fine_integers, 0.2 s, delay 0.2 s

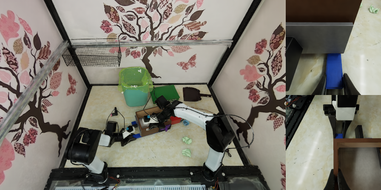R 250 18 120, -21 63 -75, 96 29 -2, 7. L 231 130 20, 22 -83 -51, -96 -27 3, 28. Camera -124 62 889, 64 0 -76, -2 -100 -1
24978,1775,11962,-14987,-19943,-5387,665,23124,13034,2023,18395,-13773,10226,2786

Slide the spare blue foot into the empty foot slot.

25085,2700,12461,-14269,-20004,-5891,0,24943,10378,3114,17926,-14291,11259,0
